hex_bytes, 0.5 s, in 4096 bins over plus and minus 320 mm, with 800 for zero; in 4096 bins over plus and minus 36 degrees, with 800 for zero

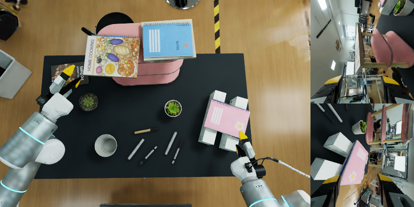R 377 982 16, -15 61 77, -12 -79 60, 89. L -322 832 280, 54 19 82, -8 98 -18, 89. Camera 1207, 0 98 18, 100 0 0

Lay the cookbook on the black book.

8008008008008008005BD9E27D6937A7D8B887B5C0
